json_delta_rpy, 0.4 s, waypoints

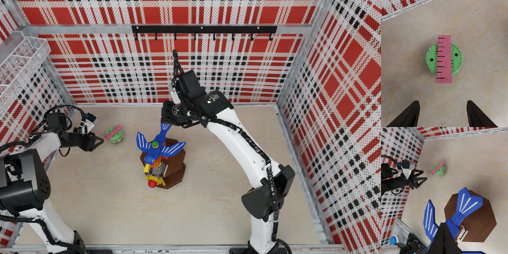R 369 17 329, 42 60 -68, 29 -80 -52, 0. L 457 339 96, 57 -41 -71, -56 -83 3, 56. Camera -124 -61 876, 64 -1 -77, -1 -100 1

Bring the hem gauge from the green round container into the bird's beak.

{"right": {"position": {"x": 6.5, "y": 1.8, "z": -18.4}, "rotation": {"roll": -1.9, "pitch": 0.7, "yaw": 5.4}}, "left": {"position": {"x": 3.0, "y": 0.0, "z": -4.8}, "rotation": {"roll": 0.8, "pitch": -1.2, "yaw": 0.0}, "grip": 0.60}}
